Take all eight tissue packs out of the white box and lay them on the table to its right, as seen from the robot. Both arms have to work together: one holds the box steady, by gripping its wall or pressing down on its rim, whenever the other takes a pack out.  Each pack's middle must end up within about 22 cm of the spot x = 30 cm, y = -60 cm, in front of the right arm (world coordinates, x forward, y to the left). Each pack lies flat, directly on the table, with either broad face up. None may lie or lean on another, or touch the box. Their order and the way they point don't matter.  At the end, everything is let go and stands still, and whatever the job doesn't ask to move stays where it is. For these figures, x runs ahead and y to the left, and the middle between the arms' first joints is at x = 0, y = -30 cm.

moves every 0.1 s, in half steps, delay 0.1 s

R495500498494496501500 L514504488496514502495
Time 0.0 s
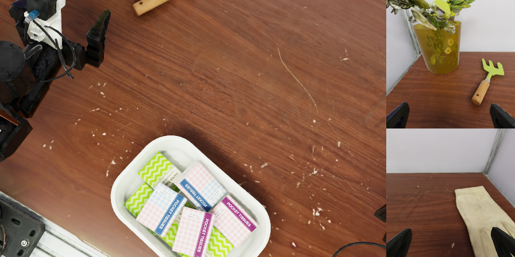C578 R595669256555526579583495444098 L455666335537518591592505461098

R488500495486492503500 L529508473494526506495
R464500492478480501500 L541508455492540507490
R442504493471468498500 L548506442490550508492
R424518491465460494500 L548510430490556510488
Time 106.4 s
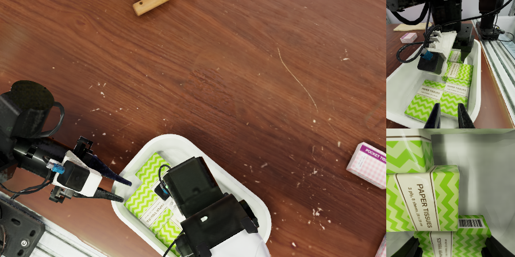C578 R510691243506600494566501575063 L474676258587530462458506409020

R503498501500500500494 L490528503499492514500
R503498501500500500494 L490528503499492514500
R502498499500500500504 L492528502499494514500
L492528502499494514500
L490528503499492514500
L490528503499492514500
L492528502499492514500
L492528502499494514500
L490528503499492514500
L490528503499492514500
L490528503499492514500
L492528502499494514500
L492528502499494514500
L490528503499492514500
R503484494496498497500 L490528503499492514500
R507470487494498497500 L490528503499492514500
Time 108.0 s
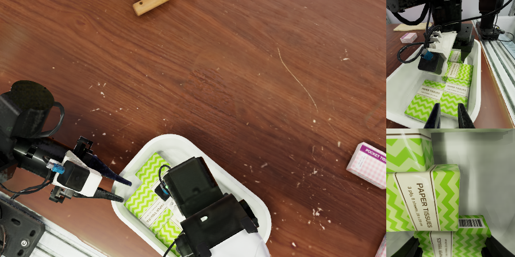C578 R510691242506600493566501575063 L474676258587530462458506409020

R513436486494494497500 L492528502499494514500
R514406492496490497500 L492528502499494514500
R526380506503484501500 L490528503499492514500
R543372515505480502500 L490528503499492514500
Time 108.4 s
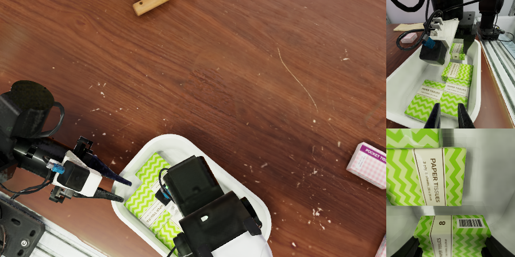C578 R512683240508599490564503577063 L474676258587530462458506409020

R569406517504480500500 L492528502499492514500
R584440516504478498500 L492528502499494514500
R583468514502478499500 L490528503499492514500
R581486519504480498500 L490528503499492514500
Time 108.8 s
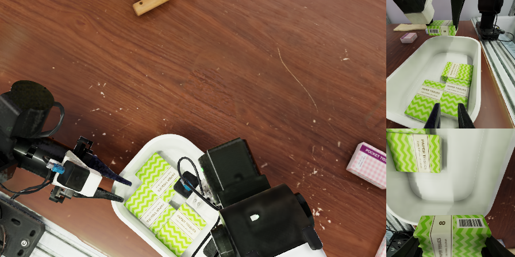C578 R521669244506600494560501580063 L474676258587530462458506409020

R580498522506480499500 L492528502499494514500
R579506523507482501500 L492530502499494514500
R580518525509482500500 L490528503499492514500
R578524530512484500500 L490528503499492514500
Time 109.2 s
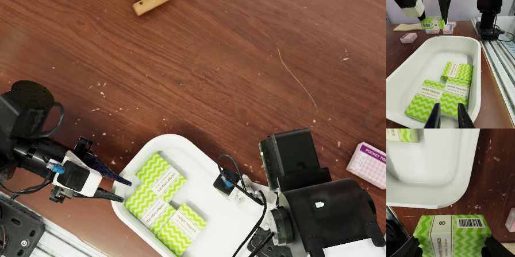C578 R535670246507600493556502583063 L474676258587530462458506409020

R576528531511484499500 L490528503499492514500
R576532534512484498500 L492528502499494514500
R576536534512484498500 L492528502499494514500
R575544532510484497500 L490528503499492514500
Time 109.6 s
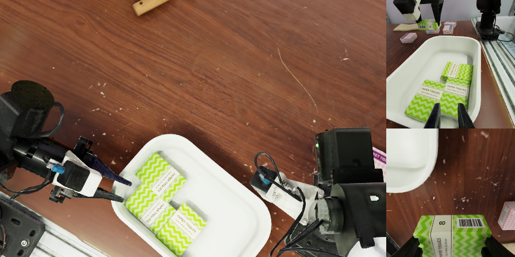C578 R548674248507600495554500584063 L474676258587530462458506409020

R572552531508486498500 L490528503499492514500
R564556529505488497500 L490528503499492514500
R553554526505488497500 L492528502499494514500
R545544523505490497500 L491528500499494514500
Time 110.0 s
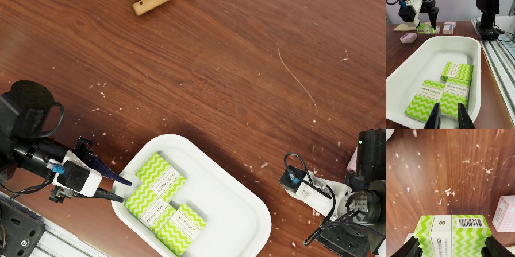C578 R559681250507600497551499586063 L474676258587530462458506409020

R530530522505492497500 L492528502499492514500
R519530514504494498500 L490528503499492514500
R510530506 L490528503499492514500
R506534499499498498500 L490528503499492514500
